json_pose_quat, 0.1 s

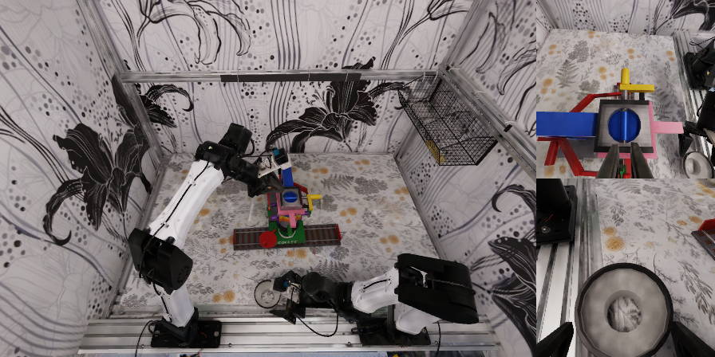R 96 37 48, 17 83 -54, 98 -21 -1, 89. L 318 26 317, 3 -78 -62, -100 -6 3, 12. Camera -129 58 897, 64 0 -77, -1 -100 -1
{"right": {"position": [0.096, 0.037, 0.048], "rotation": [0.305, -0.682, -0.551, -0.372], "gripper": 0.089}, "left": {"position": [0.318, 0.026, 0.317], "rotation": [0.308, 0.662, -0.611, 0.306], "gripper": 0.012}}

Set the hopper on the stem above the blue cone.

{"right": {"position": [0.101, 0.054, 0.058], "rotation": [0.315, -0.675, -0.542, -0.389], "gripper": 0.091}}
